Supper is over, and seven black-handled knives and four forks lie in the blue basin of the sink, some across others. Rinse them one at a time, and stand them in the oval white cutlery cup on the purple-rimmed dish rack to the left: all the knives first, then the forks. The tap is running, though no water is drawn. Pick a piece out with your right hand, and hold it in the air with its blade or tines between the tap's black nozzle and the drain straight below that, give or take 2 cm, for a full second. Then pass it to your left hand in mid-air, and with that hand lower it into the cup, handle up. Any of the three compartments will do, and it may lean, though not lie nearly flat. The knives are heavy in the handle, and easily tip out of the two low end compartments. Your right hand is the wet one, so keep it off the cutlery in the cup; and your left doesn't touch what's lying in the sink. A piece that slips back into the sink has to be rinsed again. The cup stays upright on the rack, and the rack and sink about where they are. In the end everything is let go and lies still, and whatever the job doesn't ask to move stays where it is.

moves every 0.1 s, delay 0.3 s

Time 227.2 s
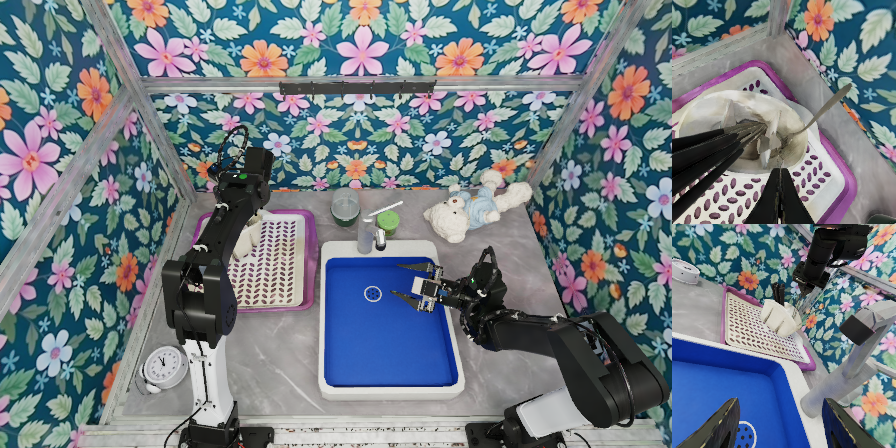C551 R530679351407507535526446580060 L434675404456574551558480579002

hold
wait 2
L500501499500500500515
L500500499500500500515
L499499500500499500511
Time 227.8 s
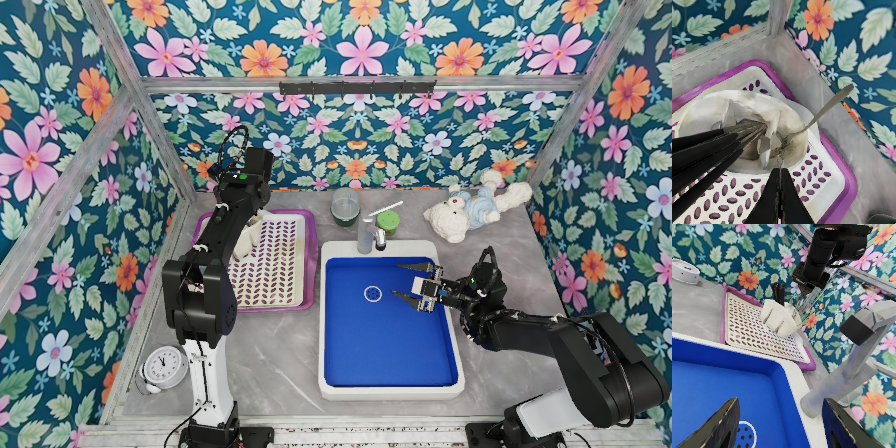C551 R530679351407507535526446580060 L434675404456574551558480579002

L498494501
L497494501
L497493502
L498490501
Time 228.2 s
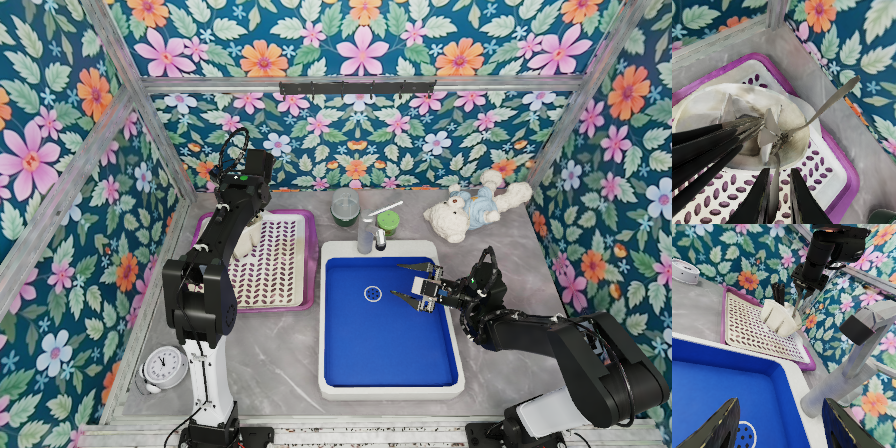C551 R530679351407507535526446580060 L435677404458576550559480579016

L500488500
L502482495
L504477490
L508467482
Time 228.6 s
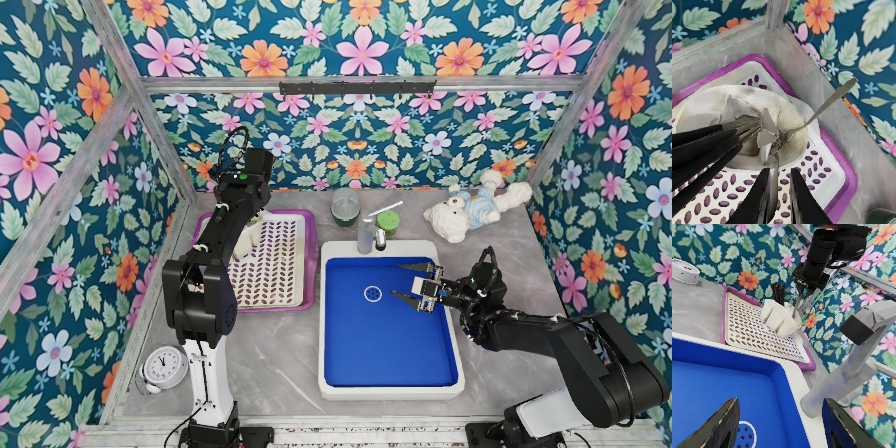C551 R530679351407507535526446580060 L435675404458575551559480578016

L512460475
L514453465500499501540
L513447457501499501540
L511446454501498501525
